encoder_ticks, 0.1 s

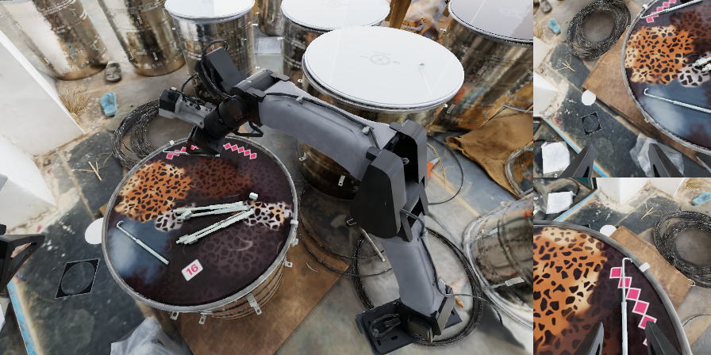R joints 30 128 126 -44 -24 -28, 473 126 510, 33 67 -67, 91 -41 4, 40. L joints 45 81 97 -81 35 72, 272 368 615, 64 -16 -75, -49 -84 -24, 51. Camera 56 61 922, 54 -14 -83, -30 -95 -3
2389,3507,3476,1542,1775,1733,40,2557,2967,3153,1130,2446,2868,51

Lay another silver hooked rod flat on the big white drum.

2382,3493,3484,1524,1767,1722,40,2557,2967,3153,1130,2446,2868,50
